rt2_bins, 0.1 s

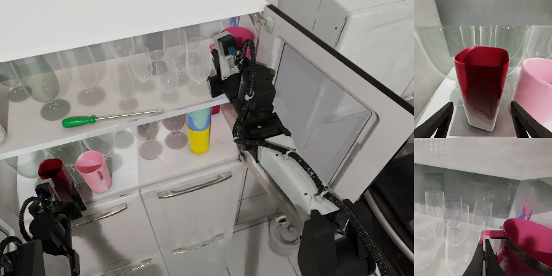R 530 -224 409, 99 10 12, 8 -98 16, 3. L 500 242 89, 99 0 -12, 0 -100 0, 79. Camera -30 -9 866, 58 -20 -79, -33 -94 0

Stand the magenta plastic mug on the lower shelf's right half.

0 128 128 128 128 128 128 255 125 128 129 128 127 128 41
